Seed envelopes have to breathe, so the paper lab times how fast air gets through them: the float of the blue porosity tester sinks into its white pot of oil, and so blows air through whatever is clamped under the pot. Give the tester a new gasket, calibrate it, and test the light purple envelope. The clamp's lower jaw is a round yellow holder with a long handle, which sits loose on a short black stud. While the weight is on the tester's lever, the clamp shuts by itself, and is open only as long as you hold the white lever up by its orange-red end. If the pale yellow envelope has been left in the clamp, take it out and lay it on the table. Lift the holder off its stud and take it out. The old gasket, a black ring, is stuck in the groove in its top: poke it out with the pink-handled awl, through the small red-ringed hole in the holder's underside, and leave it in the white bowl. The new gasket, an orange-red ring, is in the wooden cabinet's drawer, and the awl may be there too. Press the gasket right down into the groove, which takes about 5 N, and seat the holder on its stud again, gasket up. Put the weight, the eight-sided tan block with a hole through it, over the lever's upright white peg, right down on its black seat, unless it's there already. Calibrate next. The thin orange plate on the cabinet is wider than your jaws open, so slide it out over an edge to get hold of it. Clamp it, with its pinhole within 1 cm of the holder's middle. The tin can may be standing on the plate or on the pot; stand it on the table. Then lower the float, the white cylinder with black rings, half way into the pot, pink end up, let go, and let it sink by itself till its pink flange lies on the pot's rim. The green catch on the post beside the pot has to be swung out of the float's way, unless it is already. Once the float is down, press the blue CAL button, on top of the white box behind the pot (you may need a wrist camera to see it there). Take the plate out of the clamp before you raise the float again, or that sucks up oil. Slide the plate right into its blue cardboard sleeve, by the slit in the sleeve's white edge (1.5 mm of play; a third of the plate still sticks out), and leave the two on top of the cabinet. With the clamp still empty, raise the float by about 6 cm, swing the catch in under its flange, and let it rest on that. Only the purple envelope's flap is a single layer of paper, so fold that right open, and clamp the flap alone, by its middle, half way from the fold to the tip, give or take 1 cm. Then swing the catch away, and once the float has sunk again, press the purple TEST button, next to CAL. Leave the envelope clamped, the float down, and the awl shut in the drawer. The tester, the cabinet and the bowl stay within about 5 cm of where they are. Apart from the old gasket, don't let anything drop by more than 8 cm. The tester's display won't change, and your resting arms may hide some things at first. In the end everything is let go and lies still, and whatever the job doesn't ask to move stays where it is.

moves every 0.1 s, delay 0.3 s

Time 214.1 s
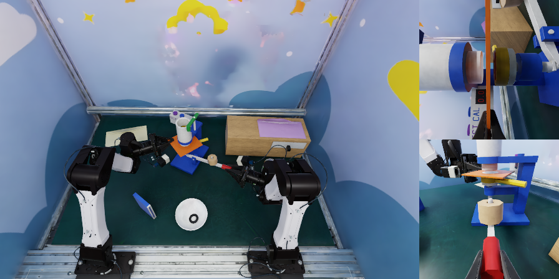C551 R525696370412511547547503588020 L465684399592502538498600499003

hold
hold
hold
hold
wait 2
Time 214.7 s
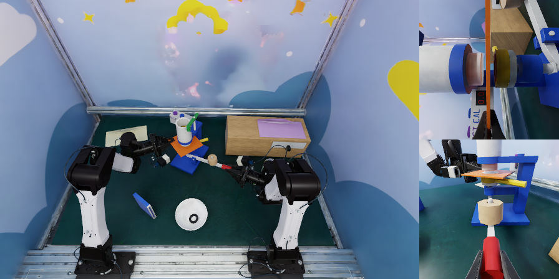C551 R525696370412511547547503588020 L465684399592502538498600499003

R499512503499501496490 L500499500
R499524507497503492490 L500498500
R498534506495502489490 L500498500
R497543504493502488490 L500498500
R497551501490503486490 L500498500
R497558498489504484490 L500498500
R496561496488504484490 L500498499
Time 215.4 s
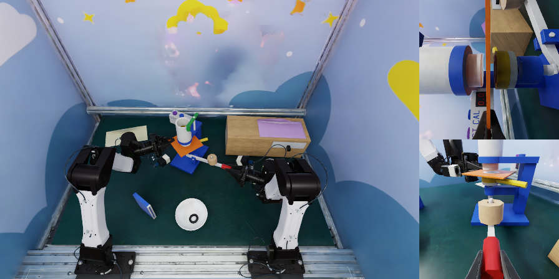C551 R525696371412511546547501589020 L465684399592502538498600499003

R495564495486504484490 L500498499
R499566491482503485524
R503567487478502486524
R511552481474505489517 L500501500500500500528
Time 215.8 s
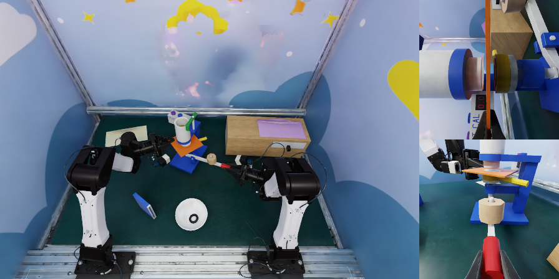C551 R524696372411512544544498590020 L465684399592502538498600499003

R527540480469511491500 L500501500500500500528
R529537483469514491500 L500501500500500500519
R532532490469517491500 L485505504498497500500
R533536495466520491500 L471508508496494500500
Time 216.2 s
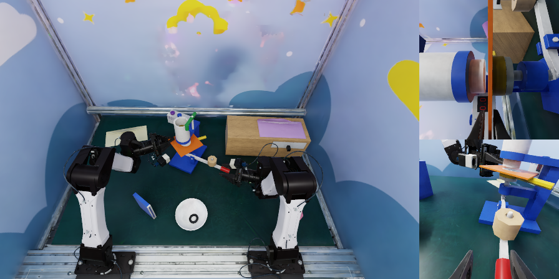C551 R519697369407513534533488594043 L465683399592502538498600500020

R532543497464521491500 L471509508496494500500
R538540497462528491500 L468505506493497500500
R544539496460534491500 L472501501491501499500
R546540494459540491500 L477486498492504499500
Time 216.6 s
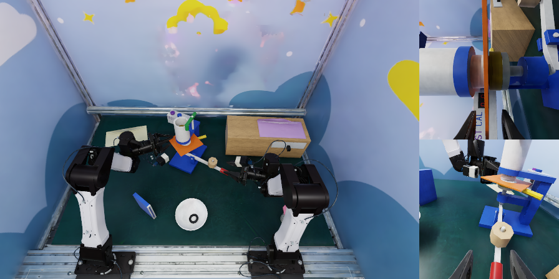C551 R524689367407512535533485593043 L462683401591502540498600500030

R546545494459542492500 L482472498494506499500
R540557495458539493500 L488471498495506499500
R536567499458534494505 L494485497495505499500
R533571501460529494505 L496503496493503499500
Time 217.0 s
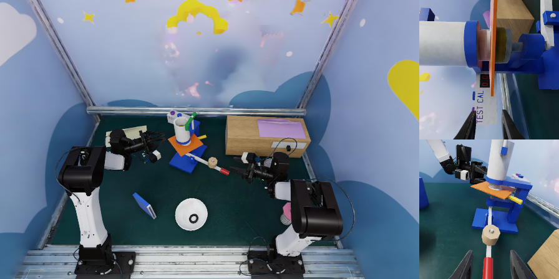C551 R530679366413513547545486588043 L453680403590503542499600496030

R530572500462525495500 L497514497491502499500
R528570498463523495500 L496514498492501500500
R528569498465522495500 L496513498493501500500
R527568498465522494500 L496512499494501500500
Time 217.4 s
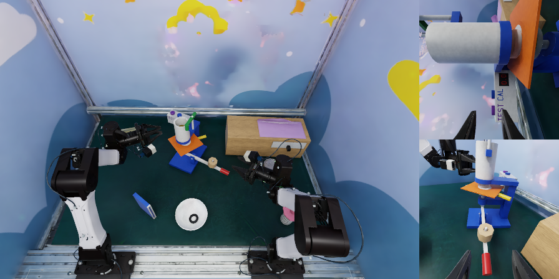C551 R532677366419516557556490582047 L452671403592501539499600499030

R532559495466527494500 L496495496496503500500
R534545493469532493500 L496479494497505499500
R531534493474529493500 L497475494499504499500
R532526494476531492500 L500462490501506499500
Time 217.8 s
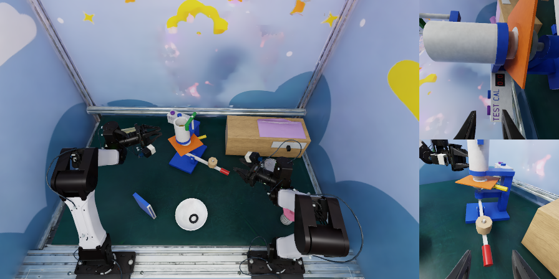C551 R534681366422520559560496580047 L451672402592503538499600495030

R534530492474533492500 L503457485501508500500
R531537491473529493500 L503468488499507500500
R532529492475530492500 L504466487499507500500
R535524495476533491500 L505467486498507500500
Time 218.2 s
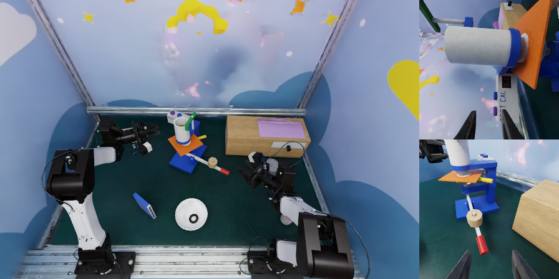C551 R540681364436527572575502566047 L450666400594503534500600492030

R538518492477535491500 L506461486501507500500
R541513492479535490500 L507453487506506500500
R539521491479531491500 L506461490506504500500
R540525488478532491505 L505477495503502500500
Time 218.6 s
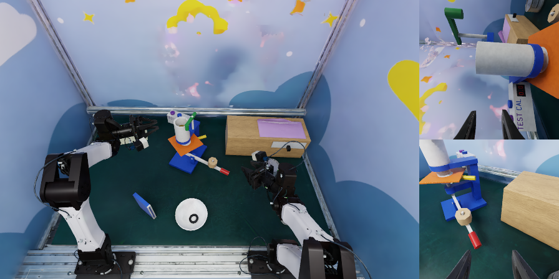C551 R544678363451533581586504551047 L452655397596503528499600492030

R542523485479533491505 L505491499
R546515482481537491500 L505498500
R550509480483539490500 L505498500
R553511475484541490500 L505497500
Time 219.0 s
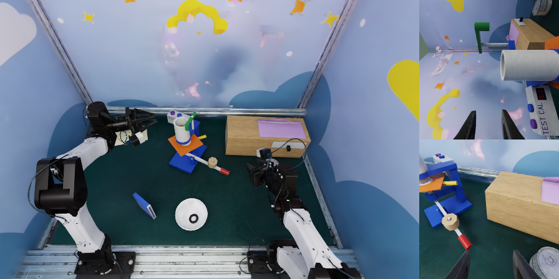C551 R549674363468537587594504533050 L452644395597501525499600499030

R556515470485543490500 L505497500
R558528462484543490500 L504497500
R559537456483543489500 L503497501
R552538463483535489500 L501497501
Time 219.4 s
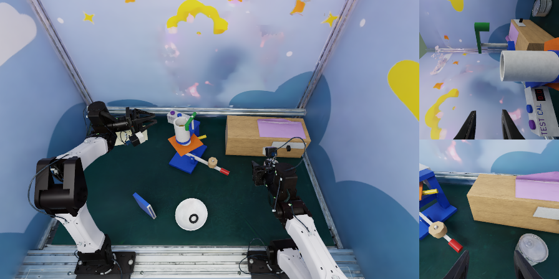C551 R555668360489538592599504510052 L452644394597502525499600498030

R546541467482528488500
R547534465484530487500
R549529458487533487500
R552524452489537487500
